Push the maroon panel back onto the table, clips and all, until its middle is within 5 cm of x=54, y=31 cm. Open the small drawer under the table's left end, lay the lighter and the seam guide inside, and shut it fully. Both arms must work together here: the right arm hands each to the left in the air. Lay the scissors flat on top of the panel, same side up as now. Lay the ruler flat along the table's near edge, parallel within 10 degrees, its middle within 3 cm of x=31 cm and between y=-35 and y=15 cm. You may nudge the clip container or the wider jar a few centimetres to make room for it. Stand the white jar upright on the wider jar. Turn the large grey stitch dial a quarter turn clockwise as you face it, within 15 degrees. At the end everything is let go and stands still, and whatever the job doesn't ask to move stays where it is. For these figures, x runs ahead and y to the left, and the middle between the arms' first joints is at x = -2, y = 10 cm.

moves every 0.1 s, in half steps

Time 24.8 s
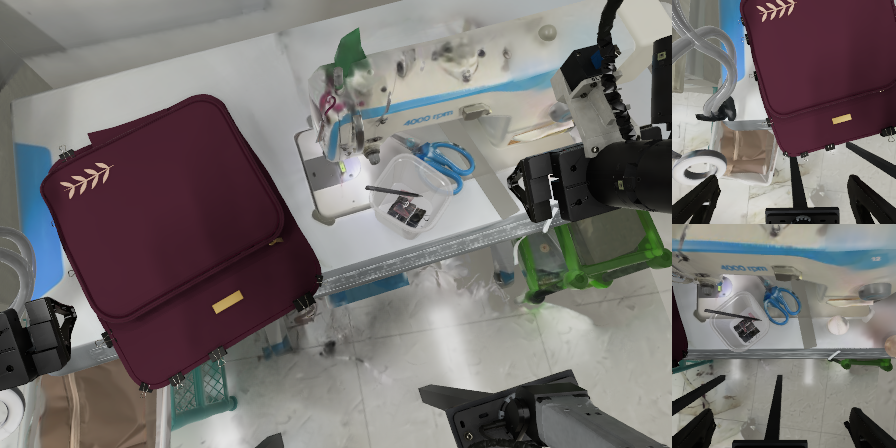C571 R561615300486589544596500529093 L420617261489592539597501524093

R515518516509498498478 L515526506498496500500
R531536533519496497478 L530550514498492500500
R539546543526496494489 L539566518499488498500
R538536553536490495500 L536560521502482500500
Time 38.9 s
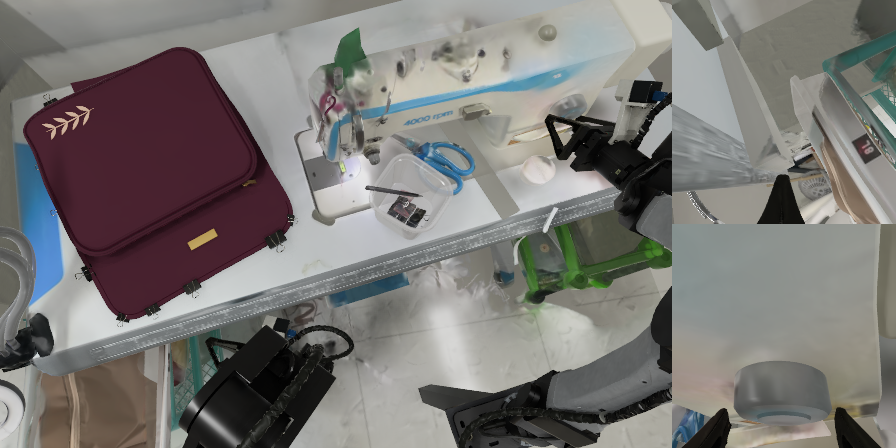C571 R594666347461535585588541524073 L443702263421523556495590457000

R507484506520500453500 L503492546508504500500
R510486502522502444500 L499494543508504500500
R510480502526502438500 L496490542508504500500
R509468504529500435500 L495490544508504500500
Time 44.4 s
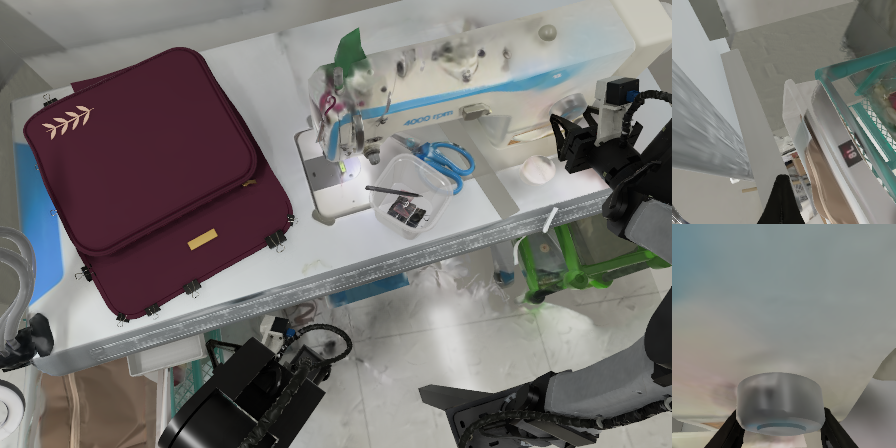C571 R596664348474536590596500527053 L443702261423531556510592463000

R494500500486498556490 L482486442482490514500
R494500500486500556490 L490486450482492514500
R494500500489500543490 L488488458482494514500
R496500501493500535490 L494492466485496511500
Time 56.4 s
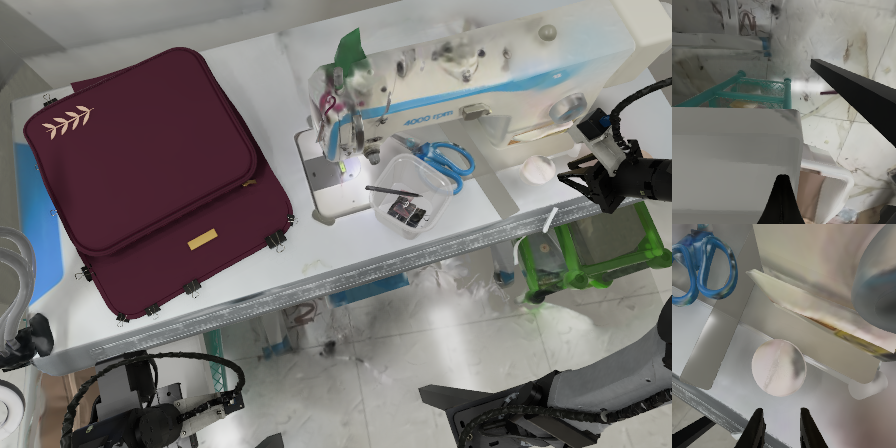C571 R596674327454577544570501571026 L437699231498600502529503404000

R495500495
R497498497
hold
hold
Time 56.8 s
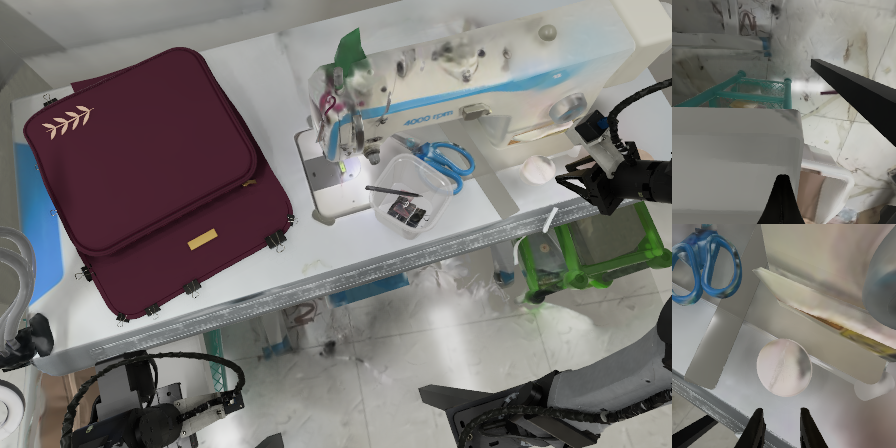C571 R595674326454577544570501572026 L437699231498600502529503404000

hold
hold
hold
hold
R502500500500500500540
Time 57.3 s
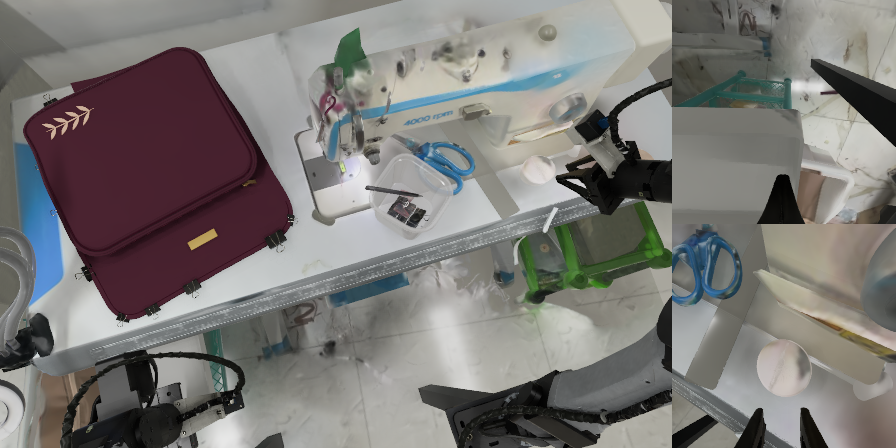C571 R595674326454577544570501572035 L437699231498600502529503404000

R502500500500500500540
R500500500500500500531
R500500500500500500510
R500500500500500500505
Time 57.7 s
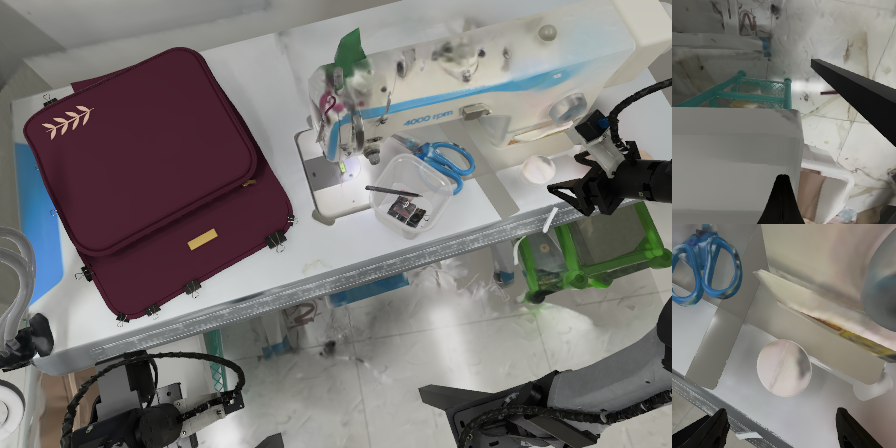C571 R595674326454577544570501572074 L437699231498600502529503404000

R502500500
R500502500
R500500500
R491518510
R483530516
R483534518
R487538519
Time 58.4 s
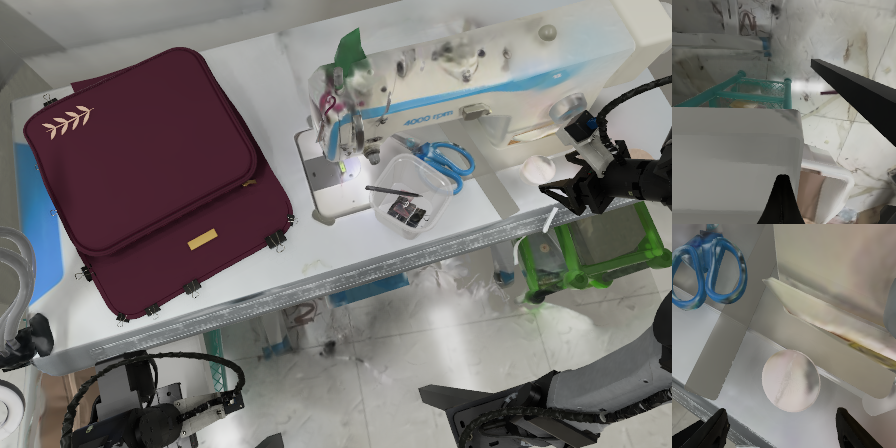C571 R592675327453577544568500573074 L437699231498600502529503404000

R493542519
R494546517
R494546515496504501500
R495542513
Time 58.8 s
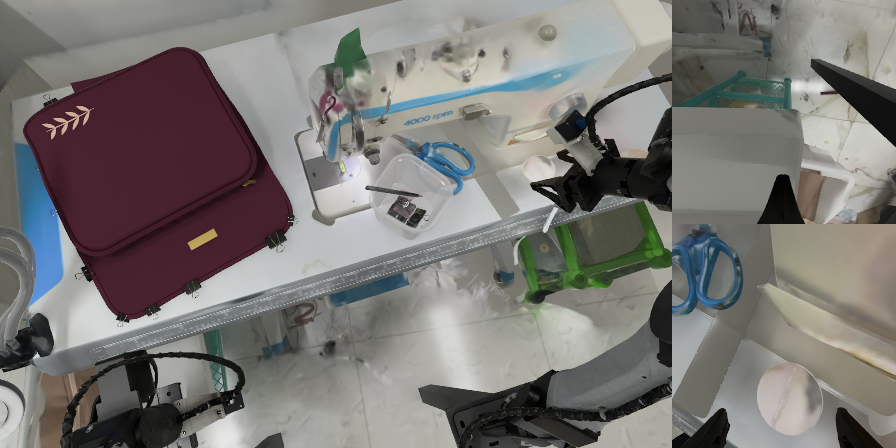C571 R590678330453576544568499574074 L437699231498600502529503404000

R497540512
R498542510496504501500
R498542510494504500500
R500538508494504500500
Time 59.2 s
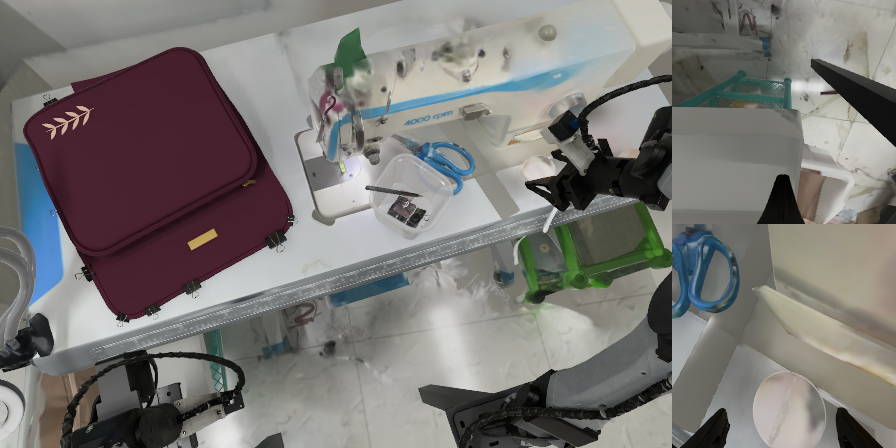C571 R589680331453576545568498574074 L437699231498600502529503404000

R501534504494506500500
R503530503494506500500
R506528501494506500500
R506526501494504499500
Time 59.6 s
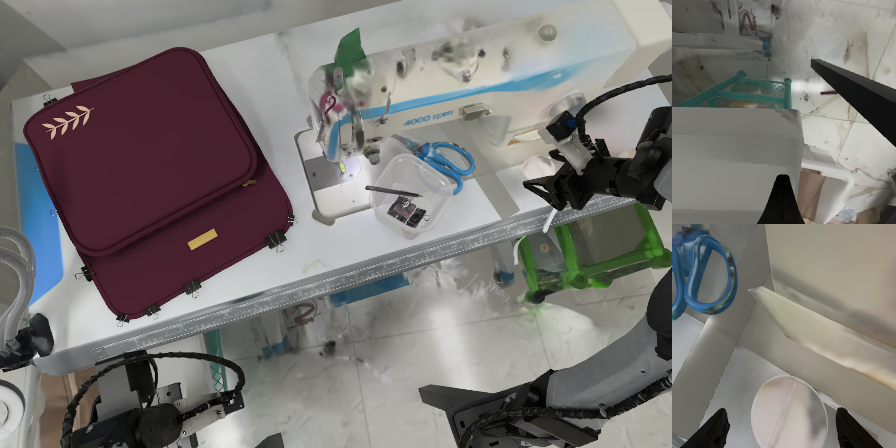C571 R589681332453576545568499573074 L437699231498600502529503404000

R506526501494504500500
R504524499494504499500
R504516499
R504506499
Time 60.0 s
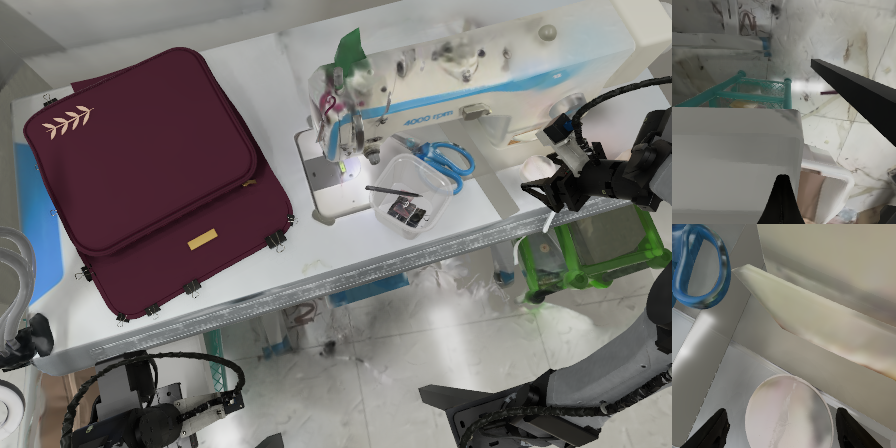C571 R589684331453577544569501572074 L437699231498600502529503404000

hold
hold
hold
hold
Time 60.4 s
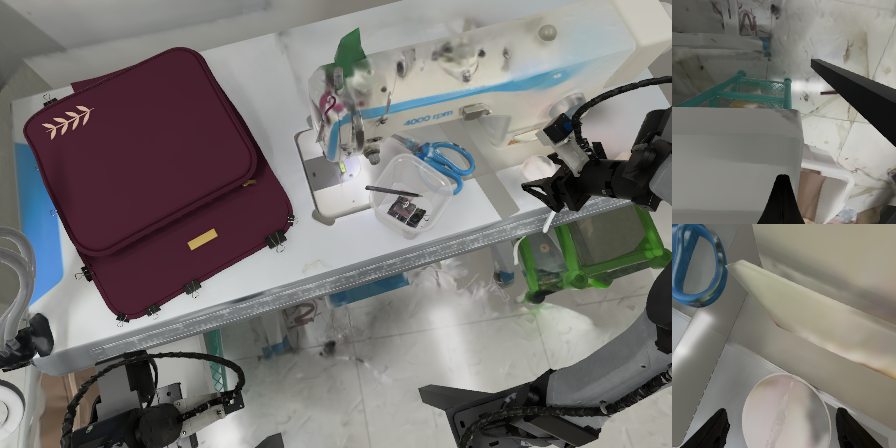C571 R589684331454577544569500572074 L437699231498600502529503404000

hold
R498500500500498502461
R498500500500498502461
R498500500500498500479
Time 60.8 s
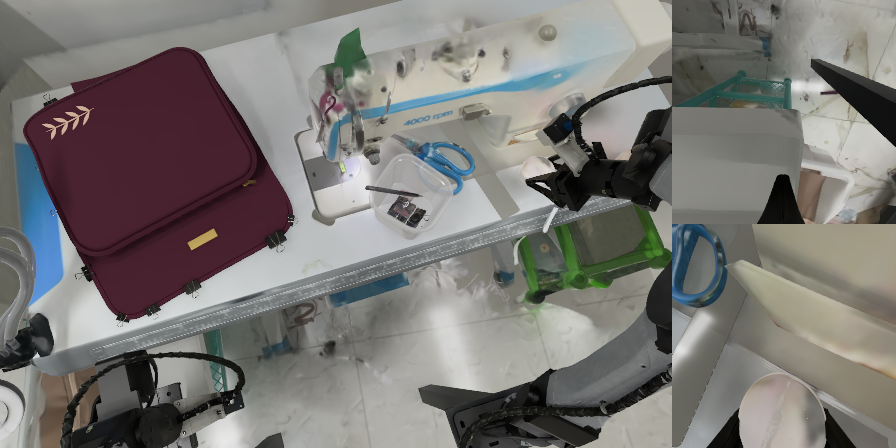C571 R589684331454577544569500572051 L437699231498600502529503404000

R498500500500498500485
R500500500500500502485
R500500500500500502485
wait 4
R504478499
R508456494
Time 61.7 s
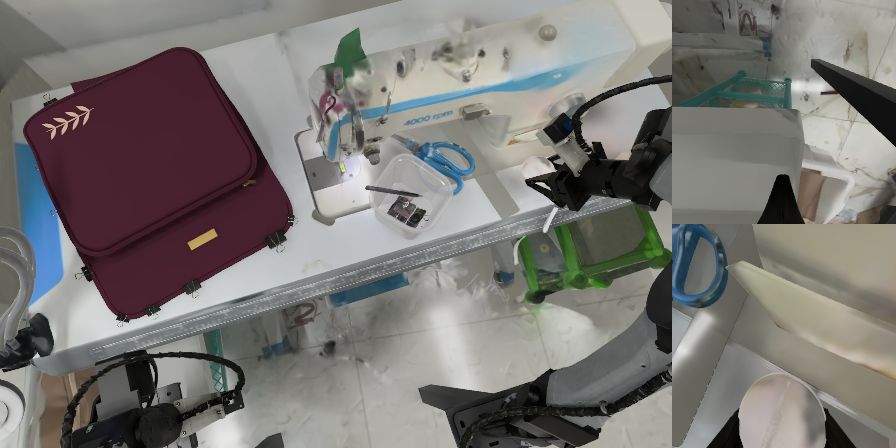C571 R589684331454577543569501572051 L437699231498600502529503404000

R525438492
R543422492
R567424494507500498490
R581434492507498498490
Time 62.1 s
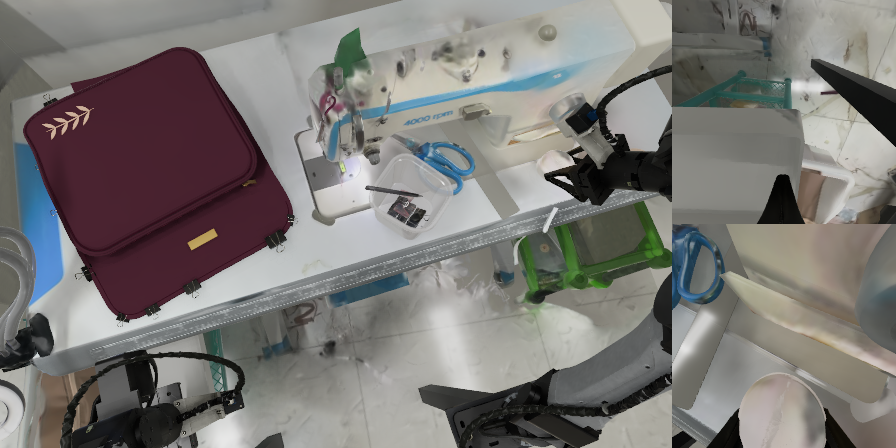C571 R597676331455578544570501571051 L437699231498600502529503404000

R577450489504496499490
R575470490501494502490
R571484489499494504490
R568486491499494506490
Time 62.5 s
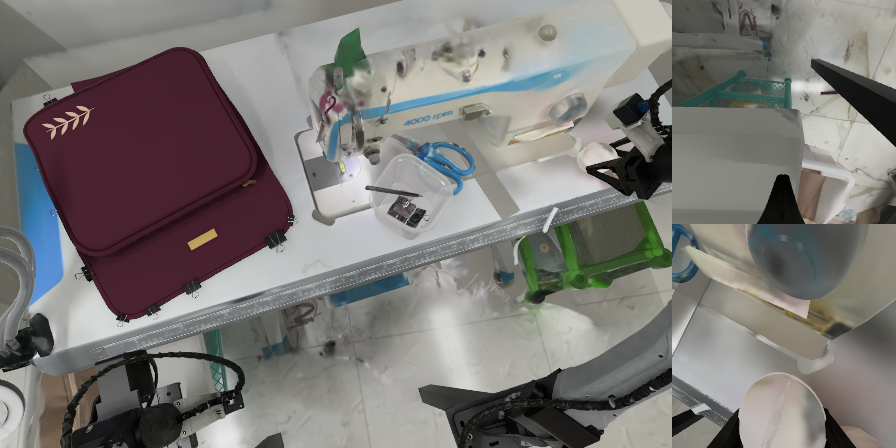C571 R610672332456578545570499571051 L437699231498600502529503404000

R570486493501494504490
R566488494501494504490
R555492495501496504490
R539494493501496504490
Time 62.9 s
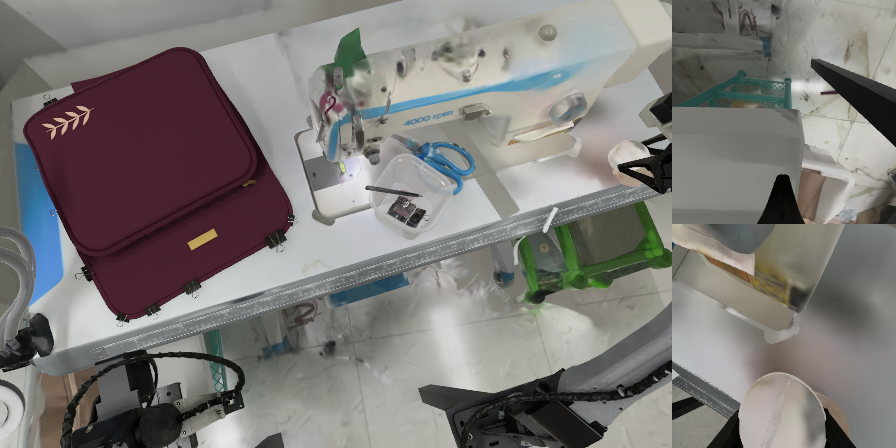C571 R624673332455578545570499572051 L437699231498600502529503404000

R531492493500496506490
R526490496501496504490
R523490498
R516490496
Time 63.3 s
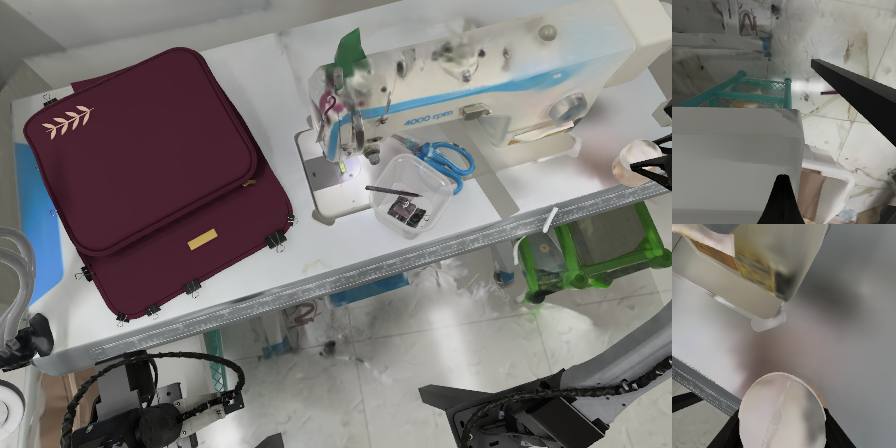C571 R629673333454578544569499573051 L437699231498600502529503404000

R514490495
R516490496
R515492498
R516492496
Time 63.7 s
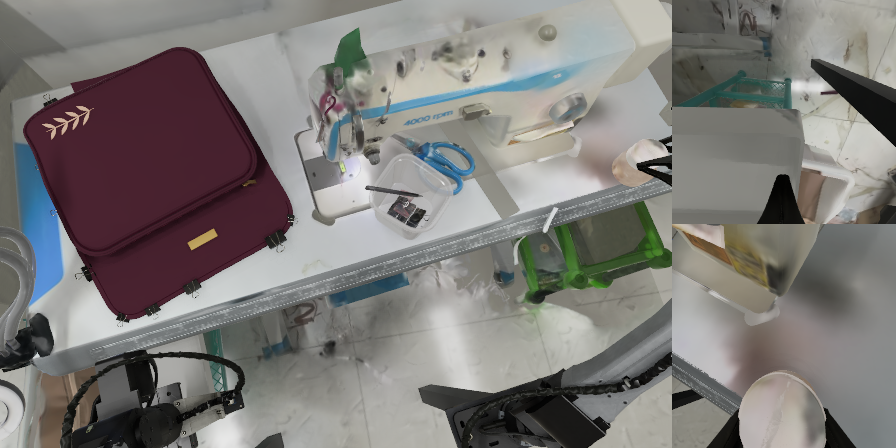C571 R632673334454578544568499573051 L437699231498600502529503404000

R512492495
R505490495
R501488494
R499488496
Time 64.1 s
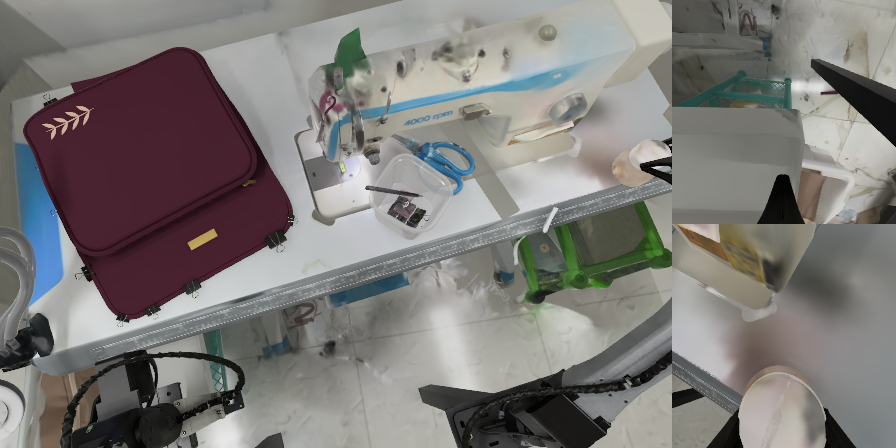C571 R633674333454578543568500573051 L437699231498600502529503404000

R499490496
R499490496
R500492498
R500492498
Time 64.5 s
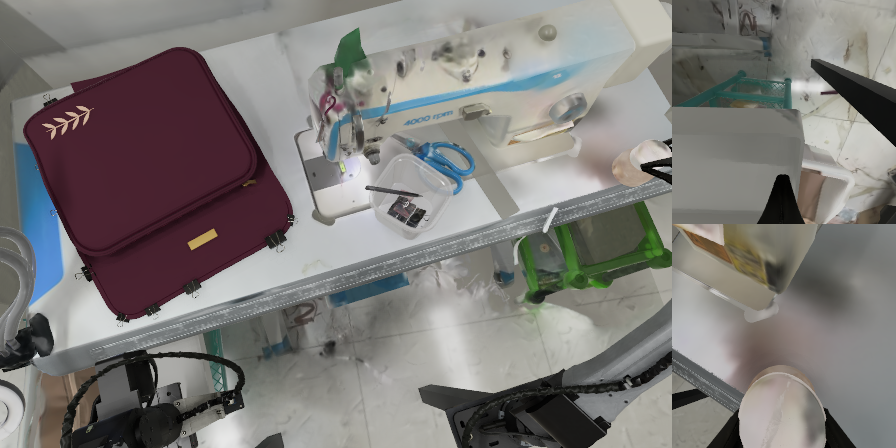C571 R633673333453577543568501573051 L437699231498600502529503404000

R500494500
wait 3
R498506501
R498514501
R497518503
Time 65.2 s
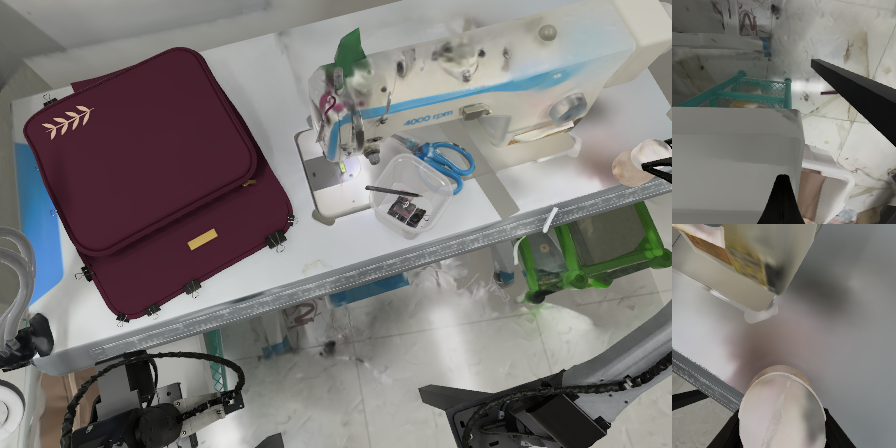C571 R633673333453576544568500573051 L437699231498600502529503404000

R498524501
R498526501
R498524501
R498524501
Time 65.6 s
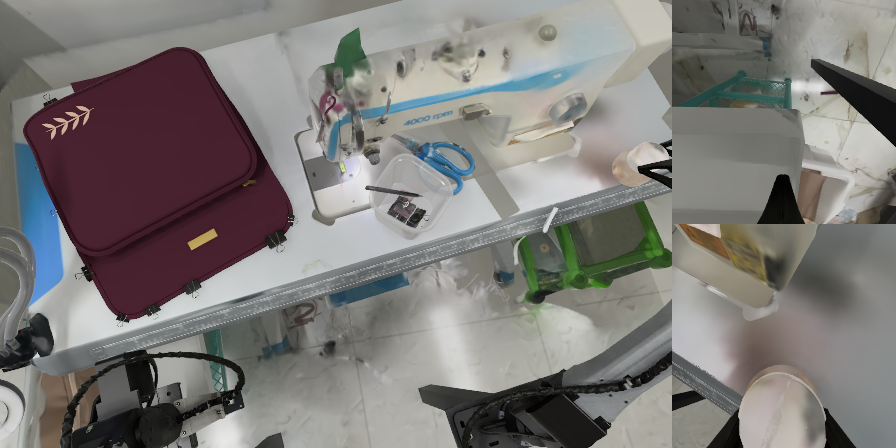C571 R633675333453576544568500573051 L437699231498600502529503404000

R500524502
R500520502
R500516502
R500514500
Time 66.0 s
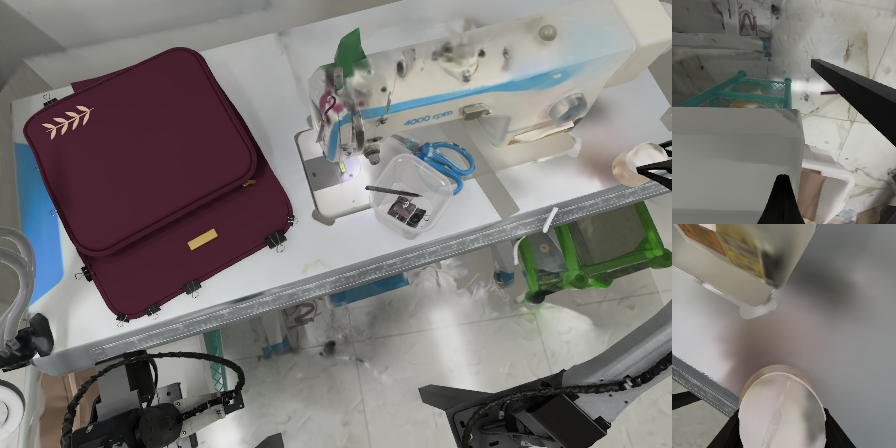C571 R633676333453576544568499573051 L437699231498600502529503404000

R498514500
R498514500
R498512500
R500508500
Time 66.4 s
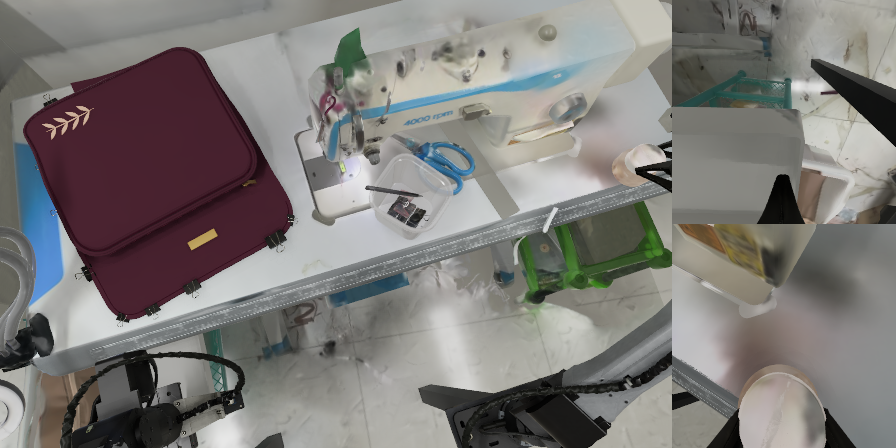C571 R633677333453576545568499573051 L437699231498600502529503404000

R500506500
R499506498
R499506498
R499504498
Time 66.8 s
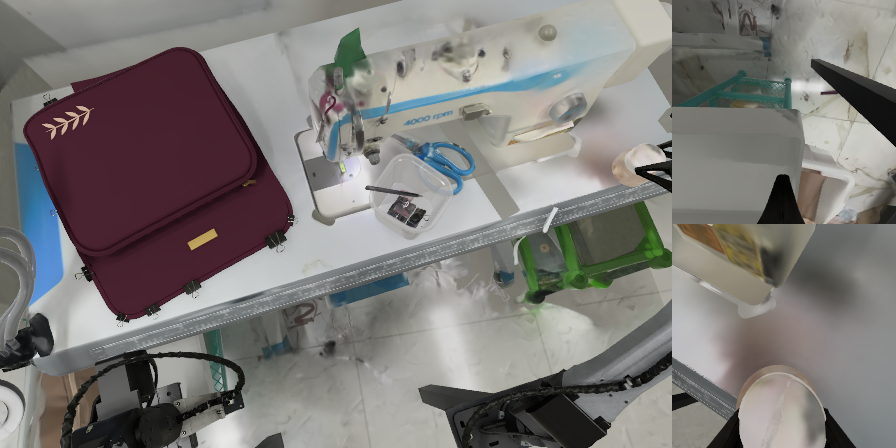C571 R633677333453576545569499573051 L437699231498600502529503404000

R499504498
R499504498
R499504498
R499504498
R499504498
R499504498
R499504498
R499504498
R499504498496500501517
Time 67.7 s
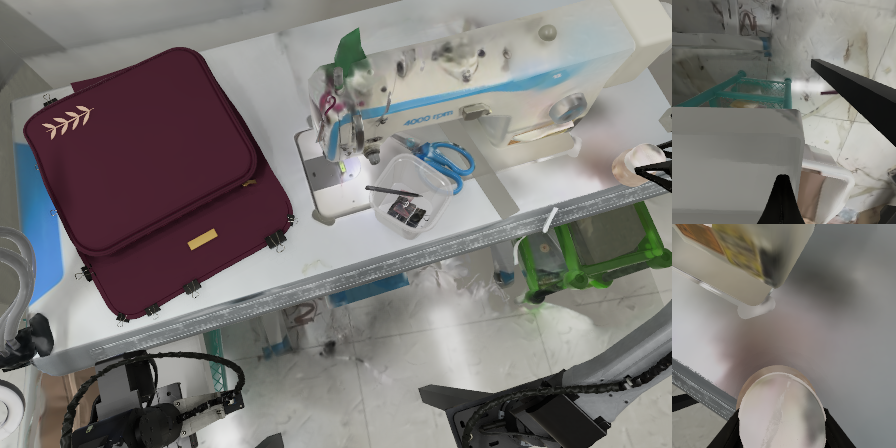C571 R633677333453576545569500572052 L437699231498600502529503404000

R500504498496500501517
R499504498498500501514
R500496500
R501488502
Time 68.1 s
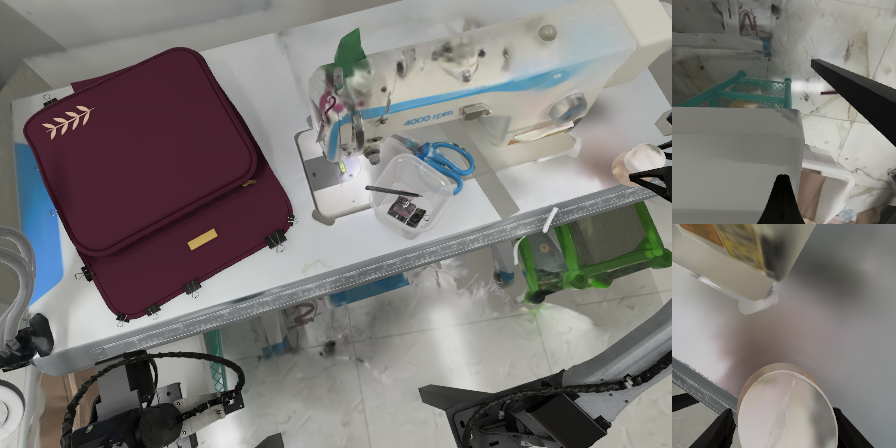C571 R633680333452576543569502572066 L437699231498600502529503404000

R501486504
R501486504
R503488505
R517458492
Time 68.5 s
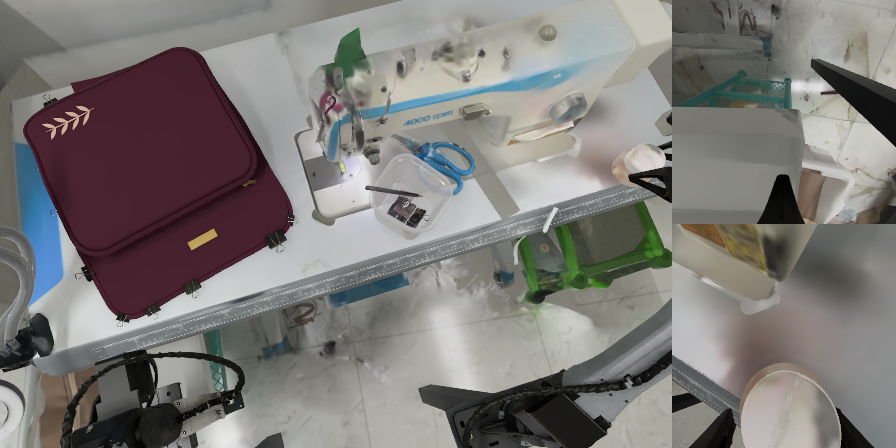C571 R632679332452576543569503572067 L437699231498600502529503404000

R530430481
R516416471504510509500
R492422459502518523500
R456444456501526537500
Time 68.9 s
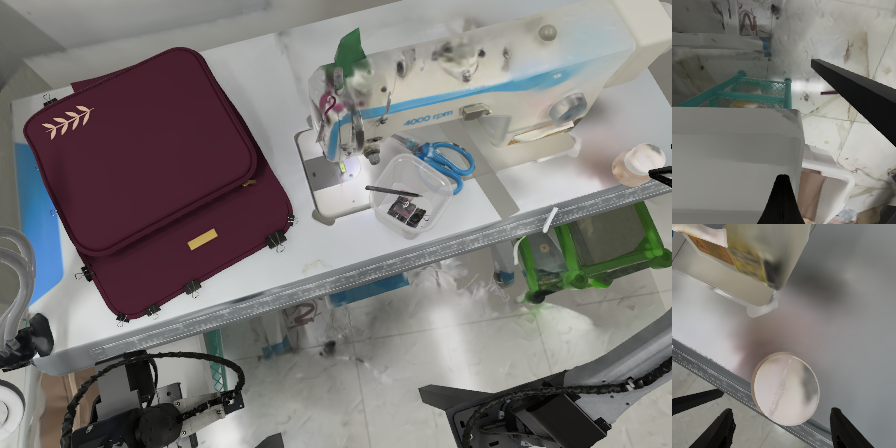C571 R634671329451574545572506569067 L437699231498600502529503404000

R434442469506530543500
R430440484510534542500
R434440500515536539500
R439444505517538539500
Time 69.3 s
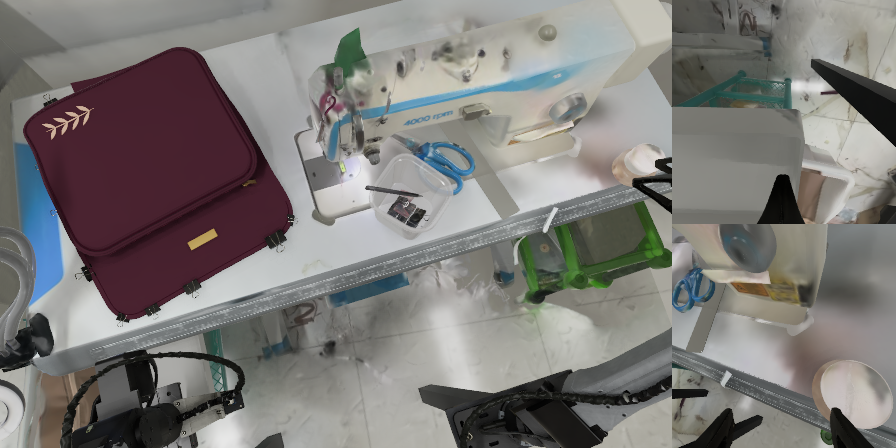C571 R622666322443564552579525555067 L437699231498600502529503404000

R440448508517538539500
R440448510517536539500
R441446512517536537500
R449450516518536534500
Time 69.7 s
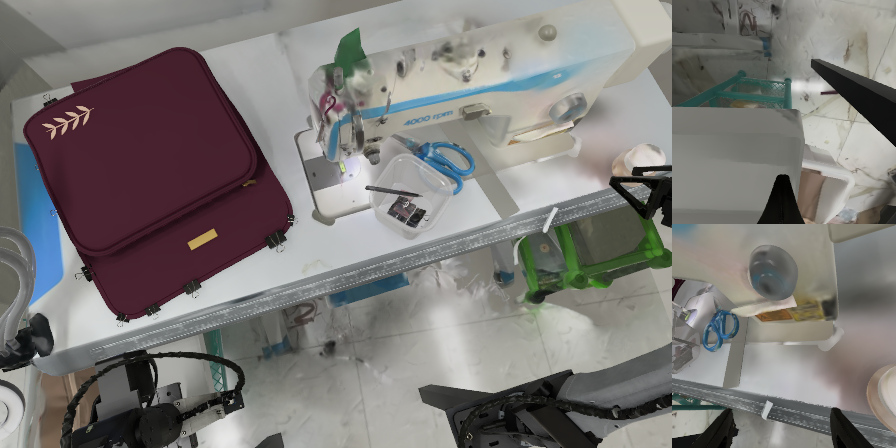C571 R610663320443552563582542540067 L437699231498600502529503404000

R458454520517536529500
R466458527516534525500
R472462528515532522500
R471464526513530522500
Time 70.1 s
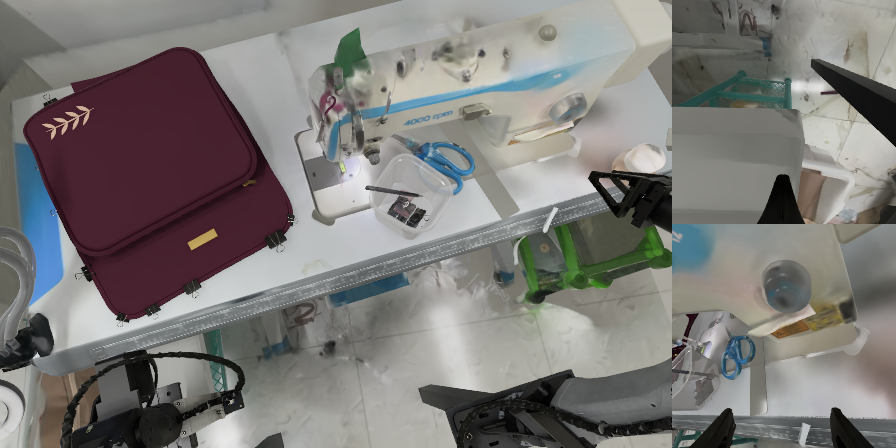C571 R602662320447544573580555525067 L437699231498600502529503404000

R467462523514530520500
R464460520515528520500
R464458520515528520500
R465454518517530521500
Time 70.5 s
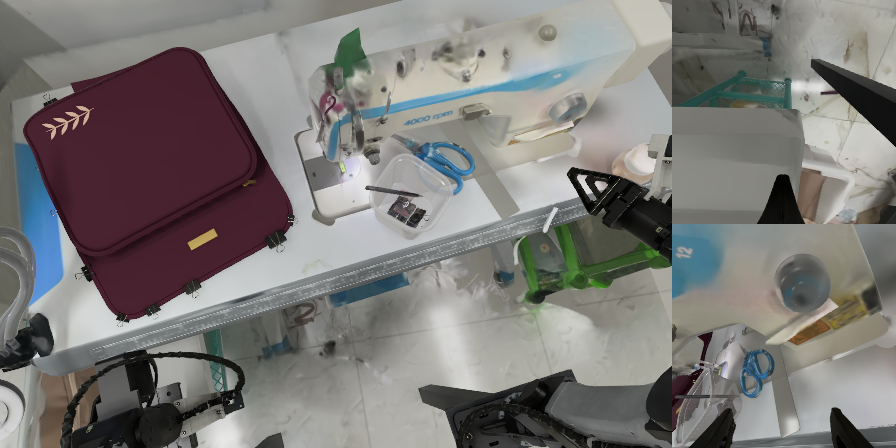C571 R593661319451538578575565515067 L437699231498600502529503404000

R465452516517532521500
R464446513521534522500
R466438512525534525500
R467428508528534528500
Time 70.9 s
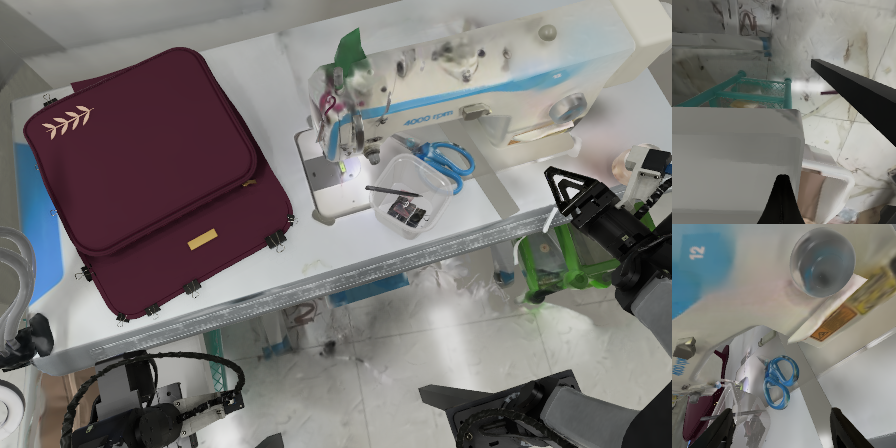C571 R583661318456532584564576505067 L437699231498600502529503404000

R468420502531534531500
R462418505531538533500
R457422508530542535500
R456426510529544534500
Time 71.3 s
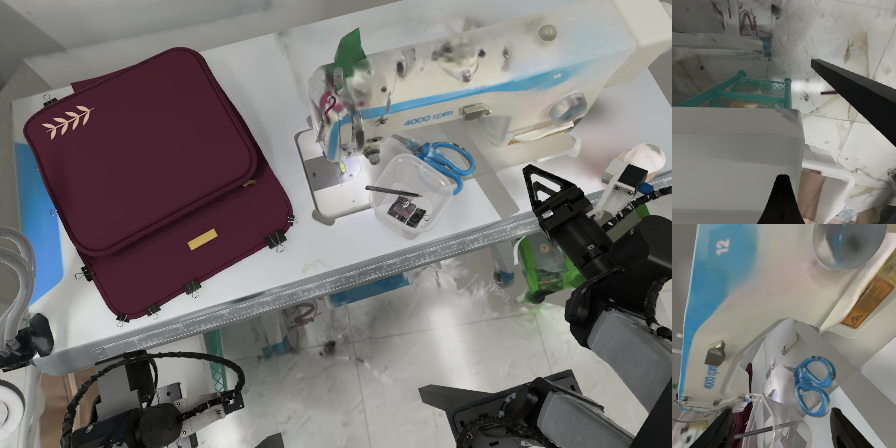C571 R570657317463521591547588499067 L437699231498600502529503404000

R465428510526550535500
R474430512524552535500
R480432514524554535500
R485438517522556536500
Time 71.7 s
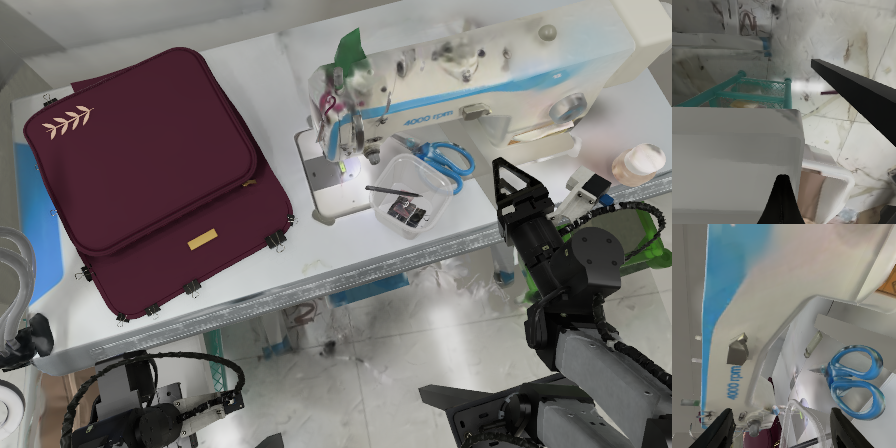C571 R557653318474515595533594494067 L437699231498600502529503404000

R489442518520556536500
R494444515519556538500
R501446513520554536500
R507438512525548533500
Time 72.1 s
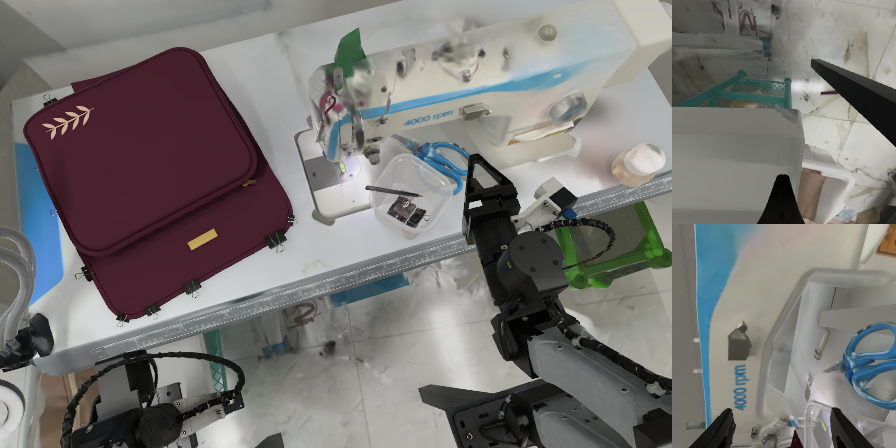C571 R549653319487514598520597488067 L437699231498600502529503404000

R514436518526542527500
R519438521525534523500
R519442523524528520500
R514444520522522518500
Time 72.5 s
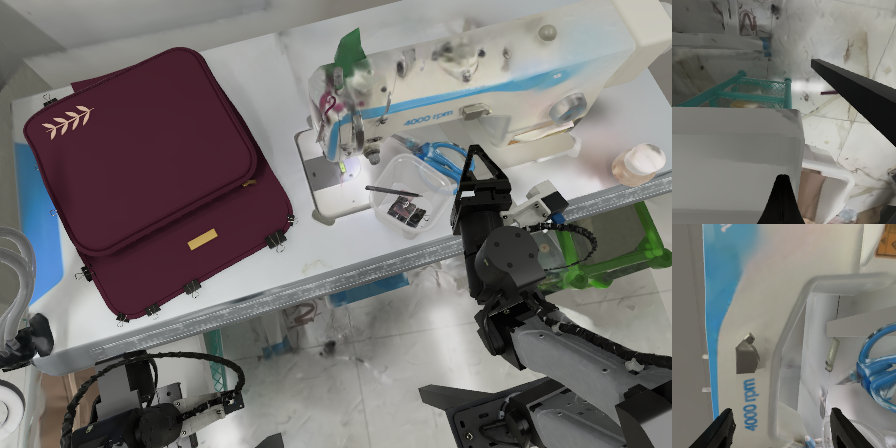C571 R548651323500511599510599489067 L437699231498600502529503404000

R508448518523518516500
R504450517521514516500
R502452517521514516500
R505452512519512513500
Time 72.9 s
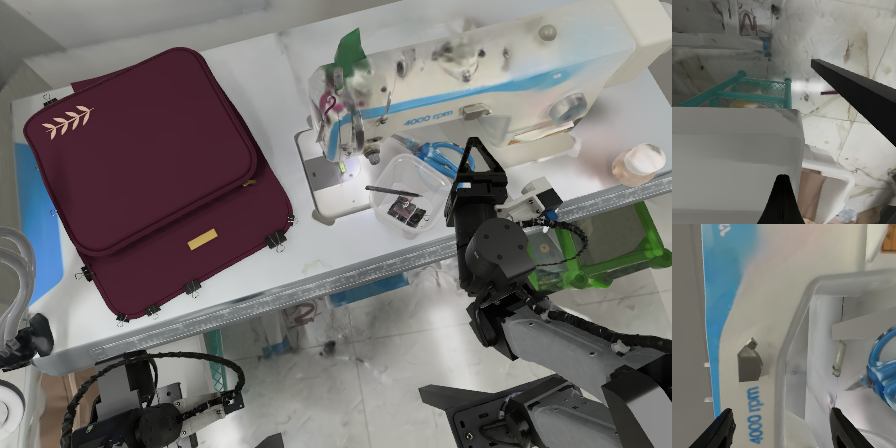C571 R547650325504510599506599490067 L437699231498600502529503404000

R506454508520510511500
R509456504518508509500
R510458502517508506500
R508458502517506506500
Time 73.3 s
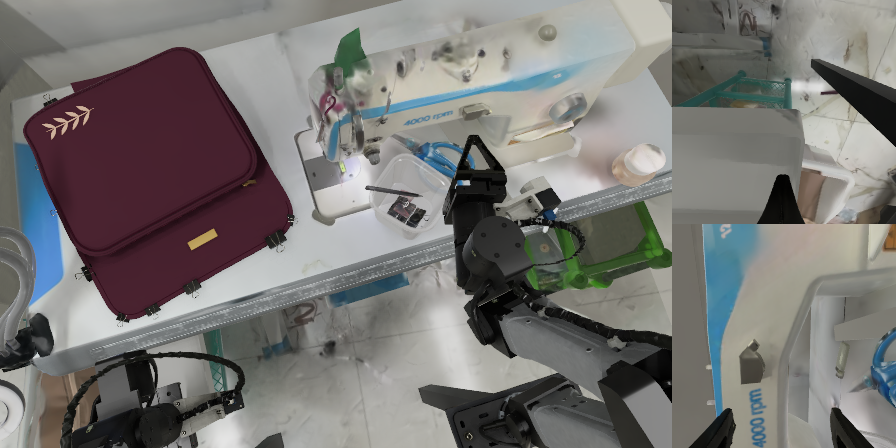C571 R547650326506509599505599491067 L437699231498600502529503404000

R508458502517506506500
R506460501517506506500
R504466501513504505500
R502476500510502502500
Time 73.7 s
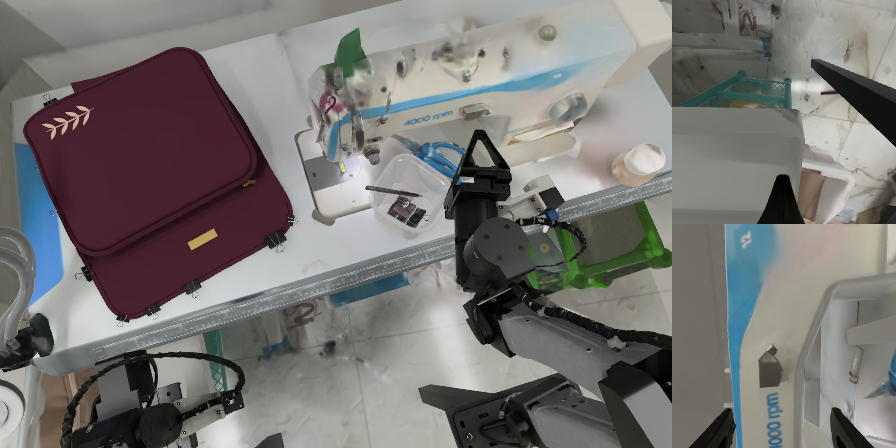C571 R548646326508504600502600496067 L437699231498600502529503404000

R502488500
R500494500
hold
hold
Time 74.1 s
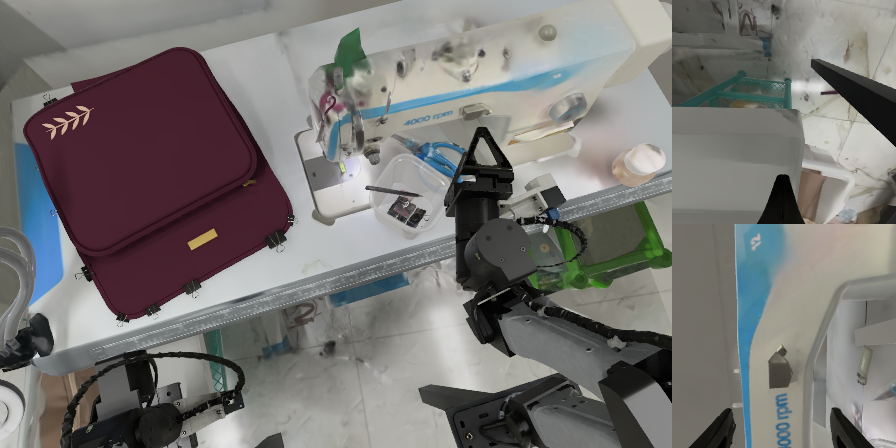C571 R548644326508501600501600499067 L437699231498600502529503404000

hold
hold
R499500518498500500485
R497500534498500500485
R497500536498498500491
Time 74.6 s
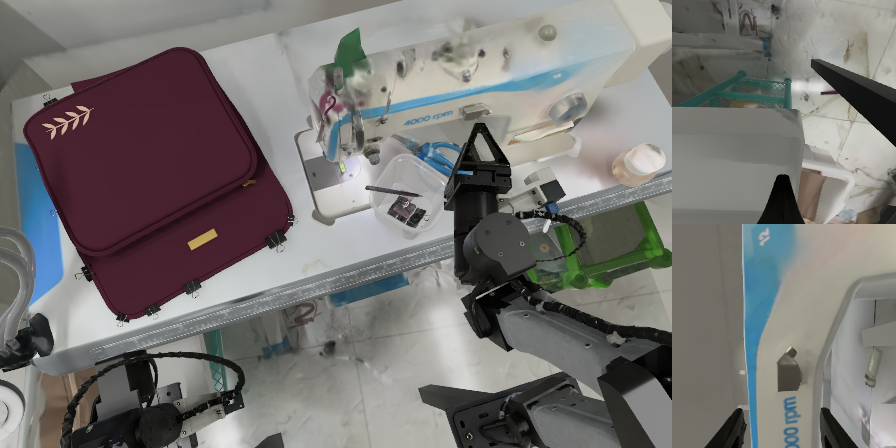C571 R547642329509499600501600501052 L437699231498600502529503404000

R497512536495498497500
R498516531493498496500
R497516530493498496500
R497516526493496496500
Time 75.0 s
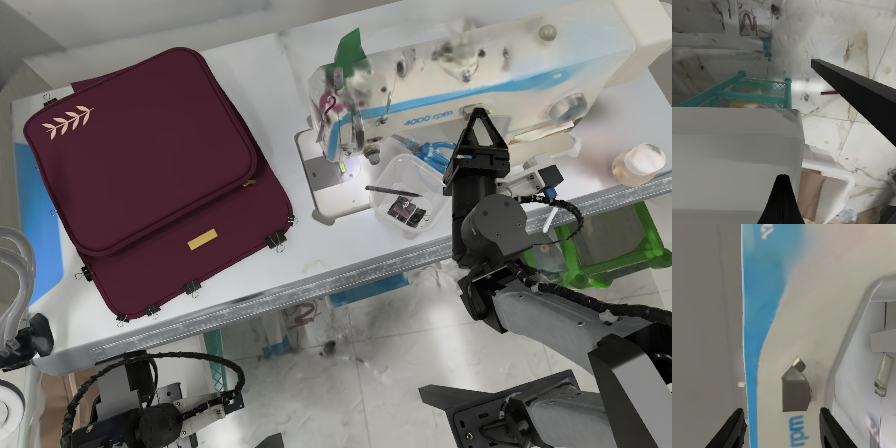C571 R547641333509499600501600501052 L437699231498600502529503404000

R497518522493496496500
R497520520492496498500
R497520522492496498500
R497520522492498498500
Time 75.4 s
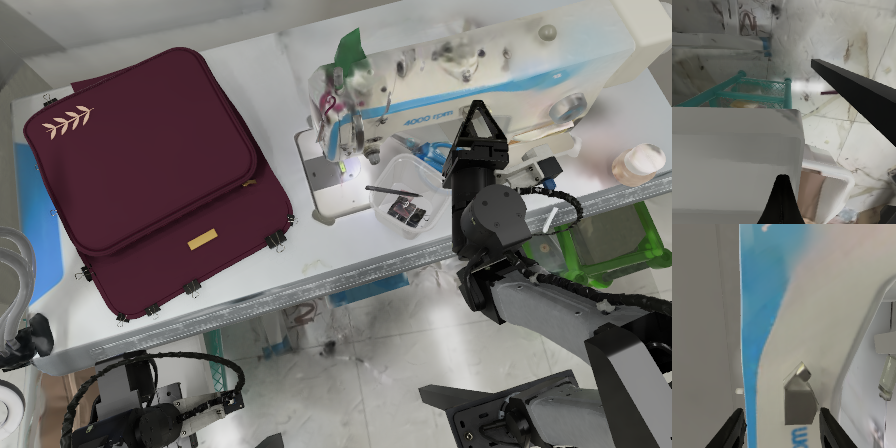C571 R547640336509499600501600501052 L437699231498600502529503404000

R498520518492498498500
R497522512492498498500
R500522506492498498500
R500522506492498498500
R500522506492498498500
